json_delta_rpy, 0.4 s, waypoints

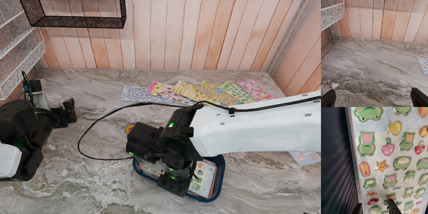R 171 -48 52, 20 -13 -97, 87 -44 24, 30. L 384 320 126, 98 8 -19, 9 -99 6, 91. Camera -48 25 534, 71 -5 -70, -3 -100 4

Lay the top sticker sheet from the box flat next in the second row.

{"right": {"position": {"x": 1.2, "y": -1.8, "z": 5.9}, "rotation": {"roll": -0.4, "pitch": -0.9, "yaw": 0.2}, "grip": 0.31}, "left": {"position": {"x": 0.1, "y": -0.1, "z": 0.1}}}
